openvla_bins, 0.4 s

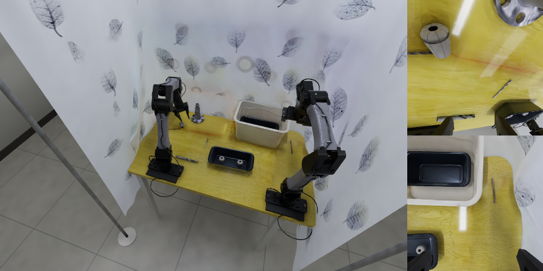R 442 -69 1008, 13 29 95, 96 21 -20, 92. L -120 -110 1314, 31 81 49, 94 -33 -6, 47. Camera 998, 0 -68 -73

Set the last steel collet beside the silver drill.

128 128 128 128 128 128 255 112 123 151 127 127 125 126
